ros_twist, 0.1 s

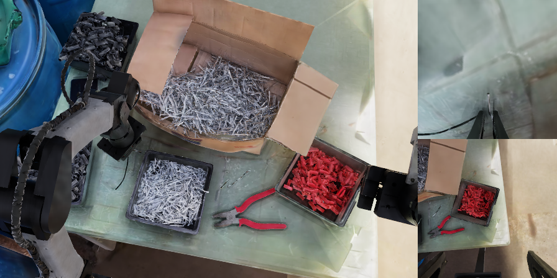R 273 -276 316, 45 -1 -89, -1 -100 0, 93. L 336 241 13, 4 0 -100, 93 -38 3, 13. Camera 51 -32 896, 37 9 -92, 24 -97 0

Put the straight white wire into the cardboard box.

right_twist: {linear: {x: 0.000, y: 0.000, z: 0.000}, angular: {x: 0.00, y: 0.00, z: 0.00}}
right_gripper: {position: 0.093}
left_twist: {linear: {x: -0.004, y: 0.001, z: 0.001}, angular: {x: -0.01, y: 0.02, z: 0.00}}
left_gripper: {position: 0.005}
